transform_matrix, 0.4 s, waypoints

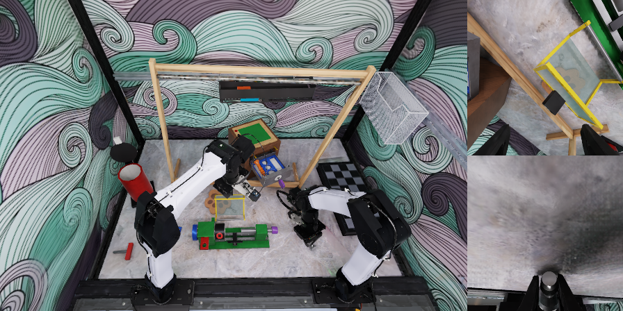R 166 -230 13, -31 -16 -94, 46 -89 0, 16. L 314 71 197, 24 -5 -97, -74 63 -21, 72. Camera -128 68 888, 65 0 -76, -1 -100 0
right matrix: 0.832 0.459 -0.310 0.166 0.430 -0.888 -0.163 -0.230 -0.350 0.002 -0.937 0.013; gripper: 0.016
left matrix: -0.624 -0.744 0.237 0.314 -0.773 0.633 -0.050 0.071 -0.113 -0.214 -0.970 0.197; gripper: 0.072

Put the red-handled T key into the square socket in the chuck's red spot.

right gripper: 0.011
left matrix: -0.248 -0.906 0.344 0.325 -0.965 0.264 0.000 0.114 -0.091 -0.332 -0.939 0.216; gripper: 0.082
